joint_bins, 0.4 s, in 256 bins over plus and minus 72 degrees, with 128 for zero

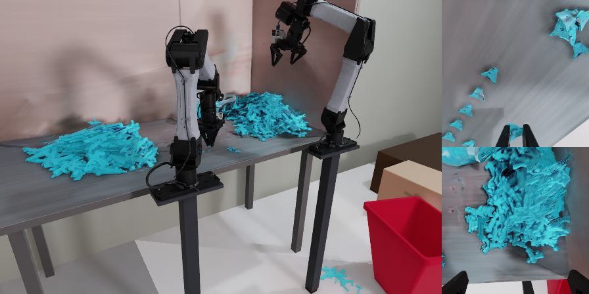R joints 15 77 97 -84 7 14, 272 -258 312, 44 -1 -90, -1 -100 0, 95. L joints -41 96 57 -53 2 13, 200 126 50, -4 -2 -100, -81 -58 4, 13. Camera -767 620 505, 80 -45 -40, -49 -87 0

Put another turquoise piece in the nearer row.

128 128 128 128 128 128 255 146 118 113 135 128 93 31
